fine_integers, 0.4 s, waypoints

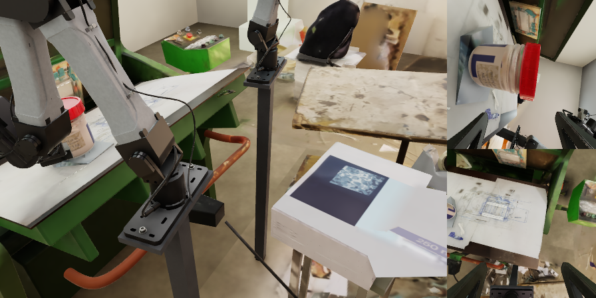R 279 -352 416, 48 0 -88, 2 -100 1, 92. L 355 210 142, 49 -82 -29, 29 -16 94, 85. Camera -283 706 559, 33 -75 -58, -93 -37 -4
27856,-35187,41569,30378,395,7682,9220,35516,20984,14240,17560,6463,2613,8547

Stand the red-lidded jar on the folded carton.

27863,-35192,41587,30371,397,7694,9220,34213,22616,17440,17589,5900,2704,9220
